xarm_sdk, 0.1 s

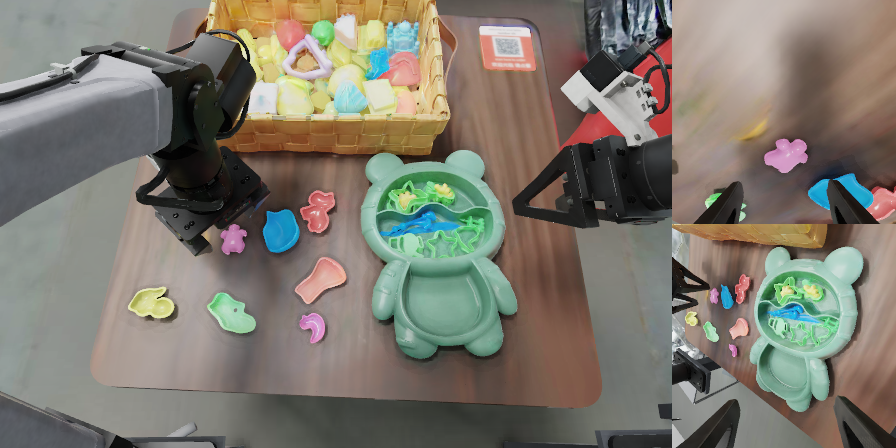R 242 -127 162, 16 56 -81, 24 -82 -52, 71. L 275 215 44, -2 0 -100, 70 -71 -1, 62. Camera 39 81 573, 41 0 -91, -1 -100 0
right.set_servo_cartesian([242.2, -126.7, 162.2, -147.6, -15.5, 6.5])
right.set_gripper_position(658)
left.set_servo_cartesian([274.7, 215.2, 44.1, -179.2, 0.7, 44.8])
left.set_gripper_position(576)

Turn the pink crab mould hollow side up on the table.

right.set_servo_cartesian([234.3, -126.2, 170.0, -145.8, -15.9, 7.0])
right.set_gripper_position(653)
left.set_servo_cartesian([276.8, 217.5, 29.2, -179.5, 0.6, 44.8])
left.set_gripper_position(595)
